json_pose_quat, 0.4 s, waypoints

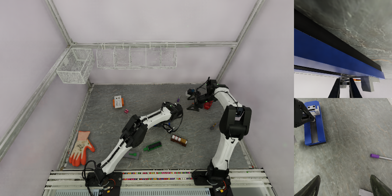R 436 -237 129, 18 68 -71, 97 -24 2, 83. L 356 -5 48, 41 38 -83, -72 70 -3, 15. Camera -118 54 881, 63 0 -78, -1 -100 -1
{"right": {"position": [0.436, -0.237, 0.129], "rotation": [0.227, -0.725, -0.575, -0.305], "gripper": 0.083}, "left": {"position": [0.356, -0.005, 0.048], "rotation": [0.274, -0.376, 0.879, 0.100], "gripper": 0.015}}

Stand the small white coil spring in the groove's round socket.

{"right": {"position": [0.436, -0.237, 0.128], "rotation": [0.228, -0.720, -0.581, -0.305], "gripper": 0.084}, "left": {"position": [0.358, -0.003, 0.045], "rotation": [0.268, -0.373, 0.883, 0.100], "gripper": 0.013}}
